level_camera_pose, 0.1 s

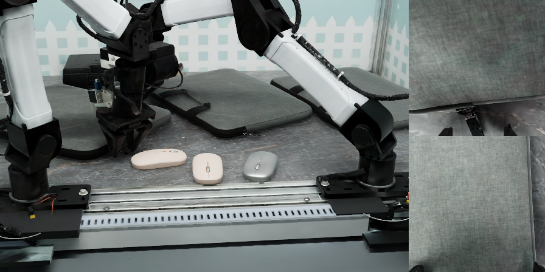R -177 457 1241, -33 90 28, 60 -3 80, 78. L -164 481 1028, -14 98 16, 74 0 67, 39. Camera 502, 0 40 91, 100 0 0
R456614560467590528560497580078 L459620507486598516574500567039

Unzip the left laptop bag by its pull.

R457621558470593523558499581078 L459621507486598515574501567040
